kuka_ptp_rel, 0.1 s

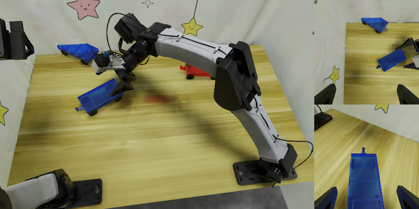R joints 44 145 129 -45 -51 -62, 323 183 98, -32 77 -56, 89 45 11, 92. L joints 12 76 99 -83 7 10, 274 348 315, 50 -2 -86, 0 -100 2, 92. Camera -38 87 631, 44 -11 -89, -12 -99 6

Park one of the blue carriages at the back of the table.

R: PTP_REL {A1 0.01, A2 0.05, A3 0.12, A4 -0.01, A5 -0.16, A6 0.09}
